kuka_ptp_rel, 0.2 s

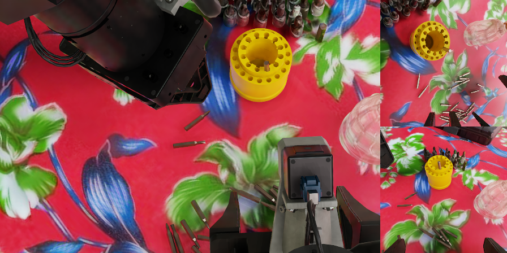R joints 59 97 36 29 3 2, 229 52 66, 48 70 -53, 82 -57 0, 78. L joints -29 64 40 -39 8 -48, 221 164 100, 34 -34 -88, 22 -87 43, 15. Camera 43 -74 833, 20 27 -94, 80 -60 0

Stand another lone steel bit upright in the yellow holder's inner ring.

R: GRIP(77.2)
L: PTP_REL {A1 -3.75, A2 -4.28, A3 -3.92, A4 2.23, A5 -4.05, A6 4.16}
L: GRIP(16.0)
